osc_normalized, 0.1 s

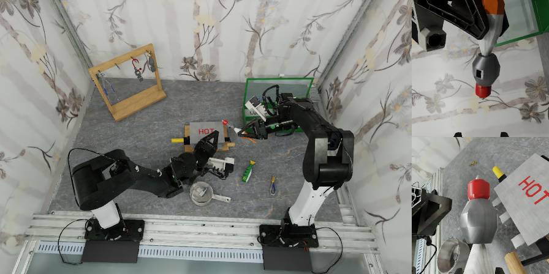R 323 -133 180, -7 92 -39, 75 -20 -63, 24. L 292 -34 198, 87 -49 2, 12 19 -97, 28. Camera -149 -6 903, 53 0 -85, 3 -100 1

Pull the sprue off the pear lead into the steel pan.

[0.053, -0.050, -0.021, -0.048, -0.064, 0.041, 1.00, 0.046, 0.036, 0.005, -0.076, 0.028, 0.042, 0.31]
